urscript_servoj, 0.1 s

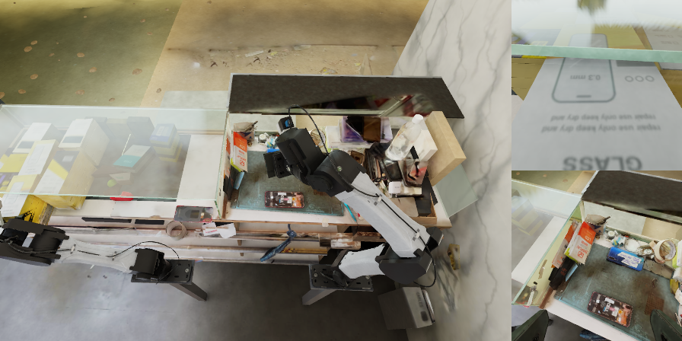R joints 52 77 97 -64 24 21, 260 -87 353, 73 26 -63, 35 -94 1, 91. L joints 89 145 124 -53 66 73, 157 836 100, 91 11 -39, 11 -99 -1, 78. Camera -178 -28 940, 54 2 -84, 3 -100 -1
servoj([0.9089, 1.3474, 1.6878, -1.1105, 0.4181, 0.3661]) # right
rq_move(3) # right
servoj([1.5605, 2.5243, 2.1659, -0.9267, 1.1459, 1.2777]) # left
rq_move(40) # left

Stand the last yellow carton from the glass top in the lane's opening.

rq_move(0) # right
servoj([1.5067, 2.5628, 2.1616, -0.9248, 1.2030, 1.2540]) # left
rq_move(153) # left
